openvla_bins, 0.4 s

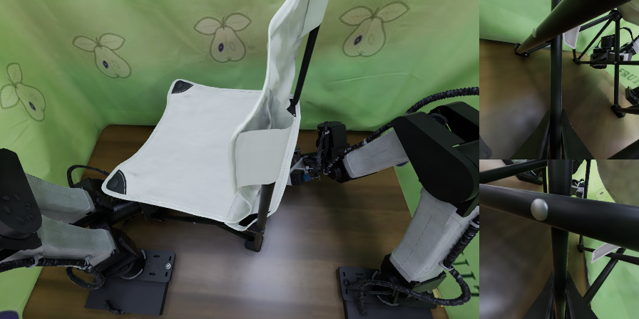R 87 24 629, -96 14 25, -21 -94 -27, 13. L -202 83 625, 78 -35 51, 61 31 -73, 14. Camera 620, -4 -50 -86

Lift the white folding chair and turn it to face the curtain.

128 120 113 118 132 130 21 135 129 107 111 139 125 23
